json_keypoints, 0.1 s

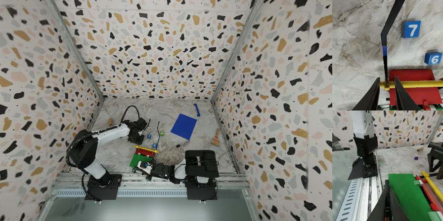R 56 88 84, 21 94 -26, 98 -22 -1, 9. L 237 120 56, 7 -5 -100, -23 -97 3, 31. Camera -133 -52 872, 64 -3 -76, 0 -100 4
{"right": {"points": [30.0, -25.2, 115.1, 41.5, 91.0, 83.6, 69.6, 84.6, 83.5]}, "left": {"points": [229.3, 125.7, 175.8, 231.5, 95.1, 57.0, 243.4, 144.7, 55.4]}}

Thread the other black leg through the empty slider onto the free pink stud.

{"right": {"points": [29.7, -25.1, 115.1, 45.7, 90.0, 83.6, 65.2, 85.5, 83.5]}, "left": {"points": [228.7, 127.1, 188.8, 231.7, 96.1, 70.0, 243.7, 146.4, 68.5]}}
